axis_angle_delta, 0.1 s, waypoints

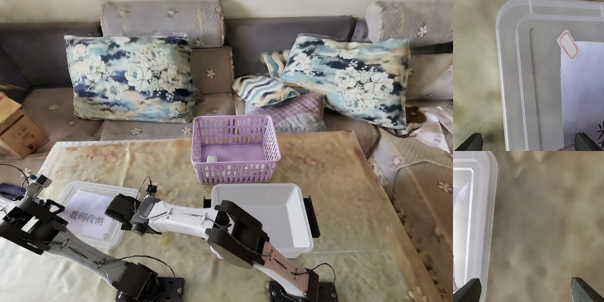R 197 289 51, 34 33 -88, 2 -94 -35, 78. L 250 647 24, 42 -30 -86, -22 -95 23, 78. Camera -101 -4 819, 62 2 -78, 3 -100 0

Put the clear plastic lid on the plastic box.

right position: 1.1 0.3 1.0; rotation: 0.54 0.62 0.57 1.0; gripper: 7.8
left position: -0.1 -2.4 -0.6; rotation: -0.63 0.77 -0.13 0.5; gripper: 7.8
